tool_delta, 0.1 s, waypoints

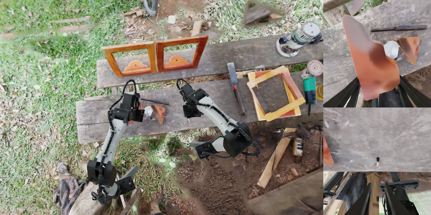R 170 992 141, 3 98 -21, 99 0 12, 28. L -144 993 152, 15 97 18, 96 -10 -25, 72. Camera 1093, 0 98 18, 100 0 0

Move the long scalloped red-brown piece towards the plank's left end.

R499500500500500500501 L468423506507486479490
